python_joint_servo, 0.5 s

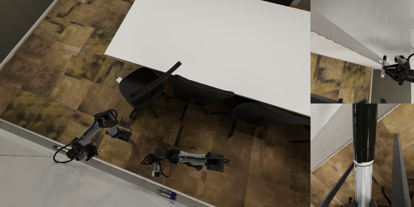R joints -31 76 53 -67 -17 8, 201 -374 112, 15 26 -95, -61 -74 -30, 13. L joints -80 66 28 10 -29 -92, 140 -10 171, 61 -68 -40, 11 -43 90, 37. Camera 92 55 1305, -33 -12 -94, -34 94 0
right.servo_j([-0.548, 1.324, 0.926, -1.174, -0.303, 0.134])
right.gripper.move(0.013)
left.servo_j([-1.395, 1.145, 0.497, 0.178, -0.502, -1.606])
left.gripper.move(0.037)

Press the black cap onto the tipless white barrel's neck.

right.servo_j([-0.850, 1.650, 1.185, -1.065, -0.246, 0.212])
right.gripper.move(0.000)
left.servo_j([-1.395, 1.151, 0.497, 0.171, -0.507, -1.605])
left.gripper.move(0.038)
